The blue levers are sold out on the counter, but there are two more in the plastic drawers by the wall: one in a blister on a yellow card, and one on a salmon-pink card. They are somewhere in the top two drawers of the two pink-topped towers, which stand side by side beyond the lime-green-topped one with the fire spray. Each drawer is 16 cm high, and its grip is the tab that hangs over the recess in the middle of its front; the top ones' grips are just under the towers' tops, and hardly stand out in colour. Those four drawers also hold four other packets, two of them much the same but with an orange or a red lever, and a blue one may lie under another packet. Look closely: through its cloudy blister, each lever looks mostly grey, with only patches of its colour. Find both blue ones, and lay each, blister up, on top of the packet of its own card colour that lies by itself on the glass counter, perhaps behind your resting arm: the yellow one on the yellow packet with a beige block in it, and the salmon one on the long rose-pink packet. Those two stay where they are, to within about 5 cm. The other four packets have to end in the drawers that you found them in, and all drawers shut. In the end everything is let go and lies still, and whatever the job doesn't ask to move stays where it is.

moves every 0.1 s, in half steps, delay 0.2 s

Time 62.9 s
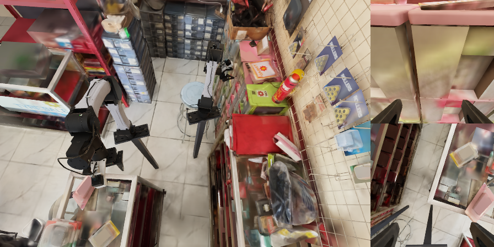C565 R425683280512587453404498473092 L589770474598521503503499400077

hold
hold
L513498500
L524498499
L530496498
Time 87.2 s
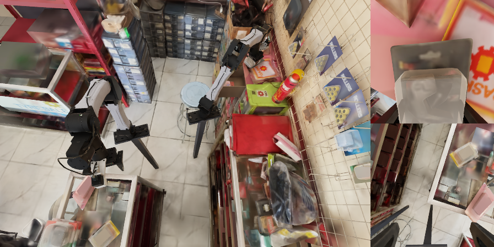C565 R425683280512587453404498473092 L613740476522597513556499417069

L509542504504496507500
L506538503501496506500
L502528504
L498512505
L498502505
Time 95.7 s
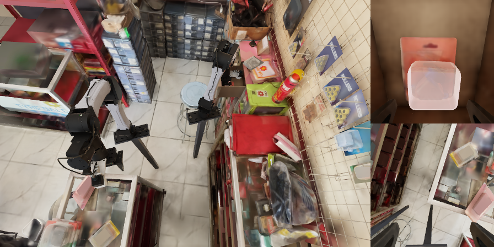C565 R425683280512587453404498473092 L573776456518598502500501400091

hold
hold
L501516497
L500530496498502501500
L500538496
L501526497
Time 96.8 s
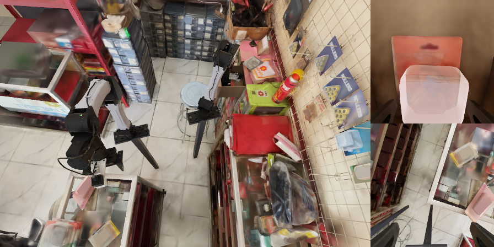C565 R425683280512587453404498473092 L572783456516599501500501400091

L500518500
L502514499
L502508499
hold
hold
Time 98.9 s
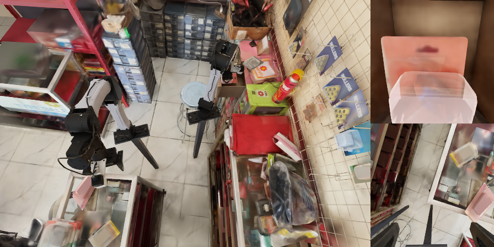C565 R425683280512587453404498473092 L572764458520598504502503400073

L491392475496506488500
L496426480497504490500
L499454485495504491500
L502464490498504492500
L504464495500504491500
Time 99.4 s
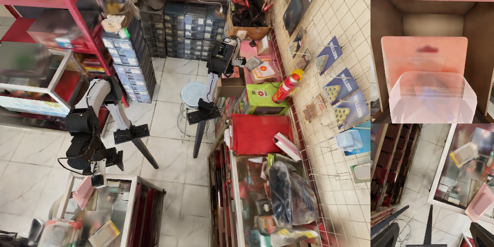C565 R425683280512587453404498473092 L571748456523597502501502400073

L504464500502504490500
L506464503504502491500
L505470504505502493500
L504482503
L503496501
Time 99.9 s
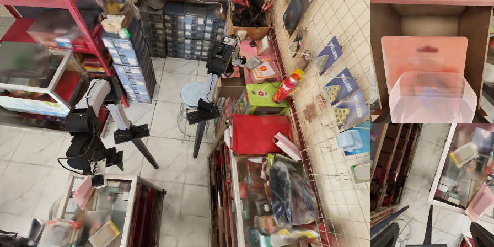C565 R425683280512587453404498473092 L571745455525597501500501400073

hold
L498504501
L499504503
L499504503
L501504502
L499504503
L501504502
L499504503
L499504503
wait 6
R486504496502502499500 L510494488500504500500
R471508493503506501500 L518484475500510500500
R446518483504510500500 L537466446498520501500
R426526476507512501500 L551446421498530501500
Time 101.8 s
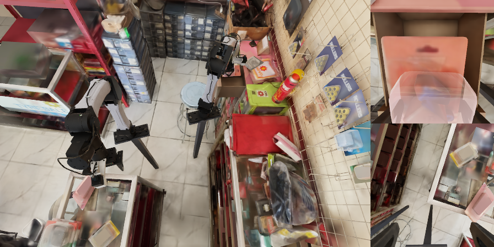C565 R424683280511587452403498474092 L571743456527596502499502400073

R416534470511514499500 L562430386500540500500
R416538465511512499500 L560422364502546499500
R415534463508510498500 L546430347502552499500
R414530462506510499500 L532448334498554501500
R413524460504510498500 L514468325496554505500
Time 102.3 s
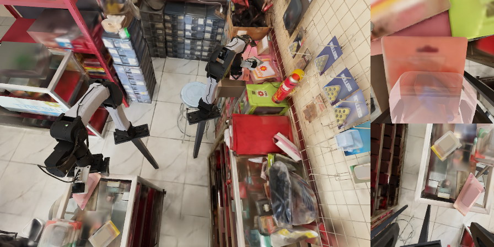C565 R407688277503590458401498488092 L583734441528596497477504403073

R411520456502510499500 L500482321492554506500
R411516456500512500500 L496488321492548506500
R410516459500512500500 L494490327494542506500
R421514462500510500500 L494494334495532503500
R429512468498510501500 L492496344495522503500
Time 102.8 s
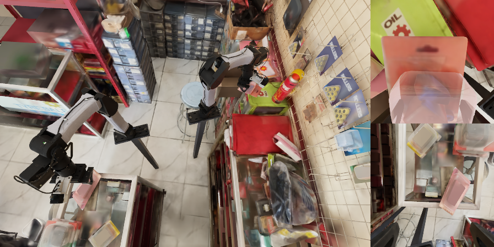C565 R388695271499593464400499500092 L591727409526596488442505418073

R448508473498506501500 L489502354495512503500
R457506479498504501500 L489504363494506501500
R473502483 L484506371496500500500
R482500487 L482504376498496496500
R490498489 L479502380499496494500
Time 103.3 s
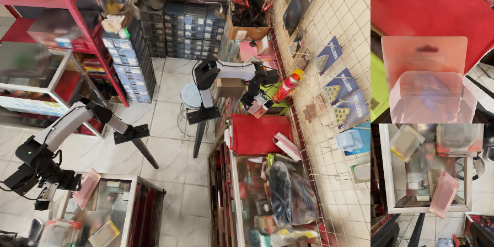C565 R377698267496594466400499507092 L591726376521595478425501434073

R491496491 L474502382498494492500
R491498491 L468504388498494492500
R491498491 L463504388495494491500
R492498493 L455504390495496491500
R494500494 L451502390494496489500
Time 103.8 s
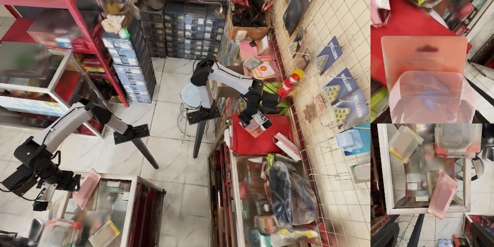C565 R376698266496594466400498507092 L584726349518595475418500442073

R498500496 L445502387494500489500
L439504385493502490500
L436510382494508492500
L433512377494510492500
L430510372494516492500
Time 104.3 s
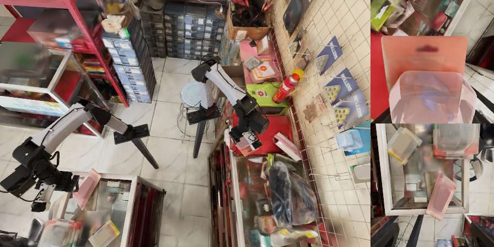C565 R375698266496594465400498507092 L569726325515594471412499453073

L429500366490520489500
L426498365487526489500
L421500368485528490500
L409502376486530491500
L401502381487532493500
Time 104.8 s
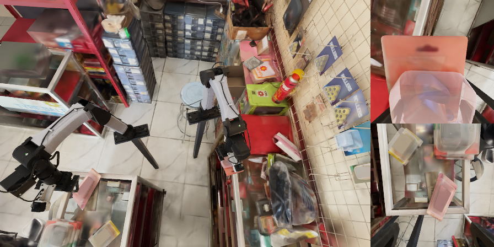C565 R375698266496594465400498507092 L550731302507595470404499474073

L389502389487532493500
L381502395487534493500
L373504409488532495500
L367504416488532495500
L362504428488530495500
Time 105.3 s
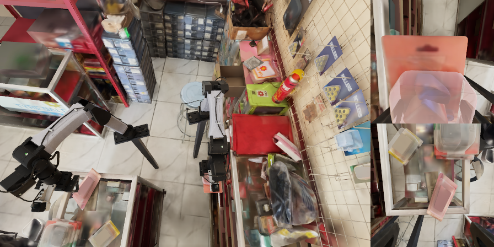C565 R375698266496594465400499507092 L526734283498595468400499501073

L360506436491530496500
L355506448491530496500
L353508458491530496500
L351510475494528497500
L350512486495528496500
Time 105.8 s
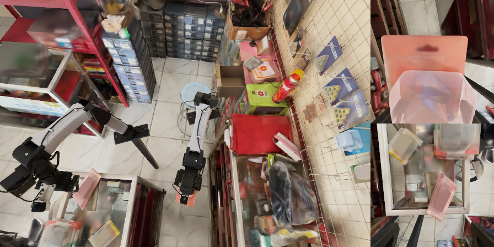C565 R375698266496594465400499507092 L496736271489594467404499527073

L351514497497528495500
L353516508499528494500
L354518519499526494500
L354518527499526494500
L357520537499526494500
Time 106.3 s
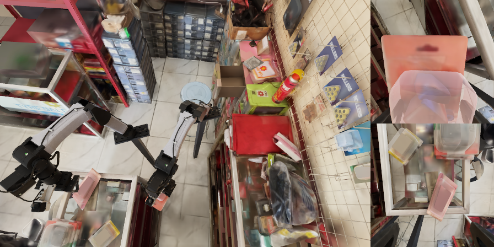C565 R375698266496594465400499507092 L464737269480593468413499549073

L358520543499526494500
L369526547500522491500
L379532546500520491500
L410550532500514491500
L438566515502508490500
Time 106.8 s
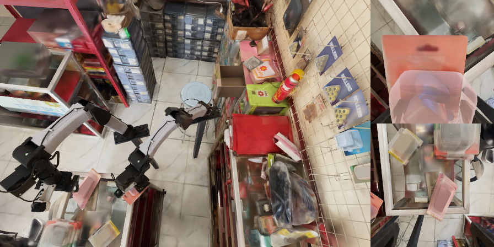C565 R375698266496594465400499507092 L432739276473592472426499567073

L462570502502502490500
L472566490498498492500
L483554493498498492500
L485540492497498495500
L490522494495496496500
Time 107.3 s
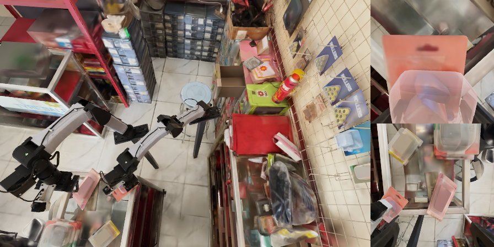C565 R375698266496594465400499507092 L419750278473593476431499572073

L495514498497496495500
L499510503497496495500
L498512501497496495500
L502516504498496492500
L502514504497496495500
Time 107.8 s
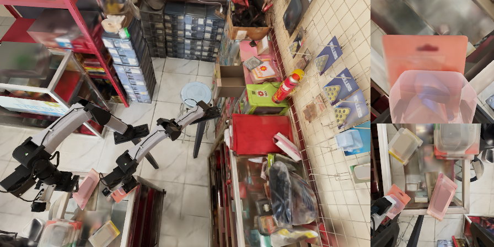C565 R375698266496594465400499507092 L418752277472593475431499572073

L499512503497498495500
L497512504
L494494501
L496494500
L496494500
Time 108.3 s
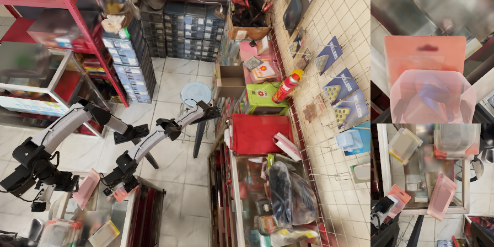C565 R375698266496594465400499507092 L419755277476594475430501571073

L496494500
L496494500
L496494500
L497494499
L497494499
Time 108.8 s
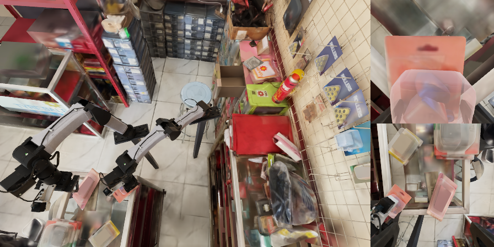C565 R375698266496594465400499507092 L419755277476594474430502571073

L499494498
L499494498
L501494497
L501494497
L501494497
L501496497
L501494497
L501494497
L501496497
L502498499
L503502501
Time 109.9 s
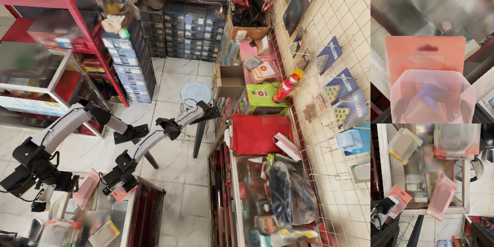C565 R375698266496594465400499507092 L418754277475593473430502572073

L504502503
L504502503502500499519
L502504504502500499519
L502504504502500499512
L502504504
